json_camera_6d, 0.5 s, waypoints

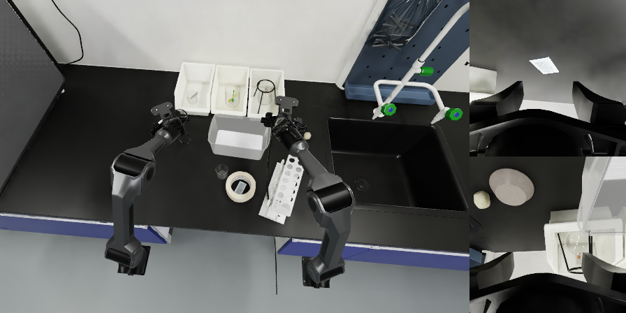R 186 -142 970, 15 -26 95, -97 -20 10, 82. L -300 -140 1072, -41 -26 87, -86 43 -28, 61. Camera 922, 2 -50 -87
{"right": {"position": [0.186, -0.142, 0.970], "rotation": [-0.166, 0.943, 0.288, -0.974, -0.203, 0.101], "gripper": 0.082}, "left": {"position": [-0.300, -0.140, 1.072], "rotation": [0.305, 0.864, 0.399, -0.858, 0.431, -0.278], "gripper": 0.061}}

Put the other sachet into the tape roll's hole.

{"right": {"position": [0.186, -0.142, 0.969], "rotation": [-0.164, 0.945, 0.284, -0.975, -0.199, 0.097], "gripper": 0.083}, "left": {"position": [-0.308, -0.160, 1.078], "rotation": [0.297, 0.830, 0.472, -0.843, 0.460, -0.279], "gripper": 0.062}}
